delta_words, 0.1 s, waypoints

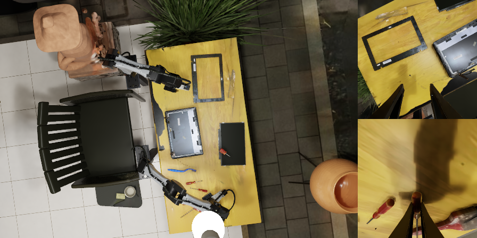R 139 1981 -511, -1 100 0, 57 1 -82, 14. L -51 1812 178, 43 89 -15, -33 0 -94, 50. Camera 1994, -3 100 -1, 100 3 0

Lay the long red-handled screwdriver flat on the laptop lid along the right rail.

R left 2 up 85 away 8 tipaway 0 close 14 L right 0 tipaway 0 open 1
